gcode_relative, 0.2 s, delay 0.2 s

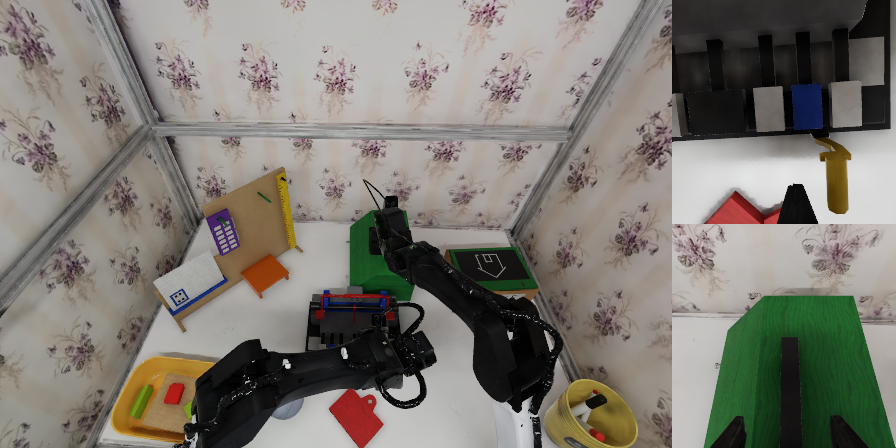R 556 -90 183, 83 1 -56, 2 -100 0, 47. L 233 -57 64, 36 -1 -93, -3 -100 0, 0. Camera -55 17 851, 69 4 -72, 5 -100 -1

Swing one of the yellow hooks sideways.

T1 G91 G1 X-0.6 Y1.0 Z0.0 A0.0 B0.0 C0.0 S48.2
T2 G91 G1 X0.1 Y0.4 Z0.2 A-0.1 B0.3 C0.0 S0.0
